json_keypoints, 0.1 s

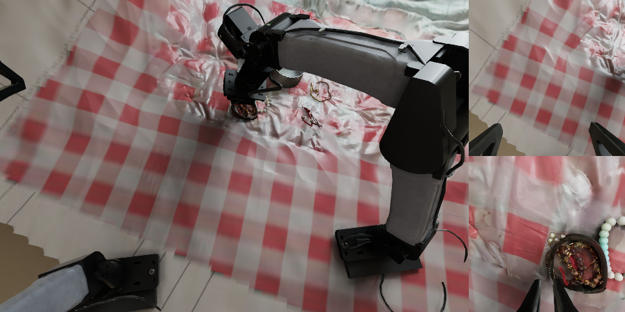R 401 -9 52, 19 20 -96, -10 -97 -22, 15. L 275 356 315, 49 -1 -87, 2 -100 2, 92. Camera 64 58 554, 33 -8 -94, -11 -99 4
{"right": {"points": [377.8, -33.3, 167.9, 402.4, 7.6, 56.4, 398.9, -26.5, 48.6]}, "left": {"points": [216.5, 356.2, 419.5, 275.9, 299.6, 315.5, 274.2, 411.5, 313.8]}}

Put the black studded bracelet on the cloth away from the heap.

{"right": {"points": [379.7, -27.7, 167.0, 407.4, 10.2, 55.0, 403.4, -25.3, 47.9]}, "left": {"points": [216.4, 356.2, 419.6, 275.8, 299.4, 315.7, 274.1, 411.4, 313.9]}}
